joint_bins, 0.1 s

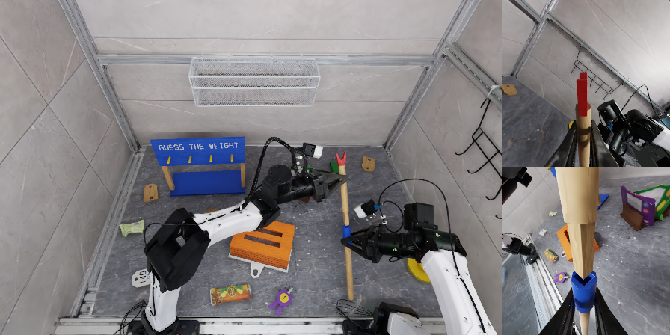R joints -13 55 43 -60 -53 -37, 204 -215 185, 37 73 -57, 64 -64 -41, 22. L joints -49 111 79 40 29 -43, 315 -181 326, 20 -97 13, -78 -8 62, 15. Camera -121 65 891, 64 -1 -77, -1 -100 1

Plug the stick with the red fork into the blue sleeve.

128 128 128 128 128 128 0 127 128 127 129 127 128 0
